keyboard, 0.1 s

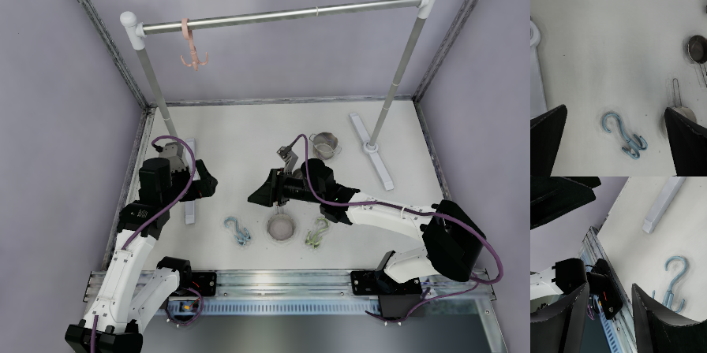R -58 754 364, -93 23 29, 35 79 50, 39. L -217 751 407, 26 55 79, 94 -34 -7, 91. Camera 973, -4 87 49, 100 4 0

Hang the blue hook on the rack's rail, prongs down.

R> a1 f18 s11 k2 l3
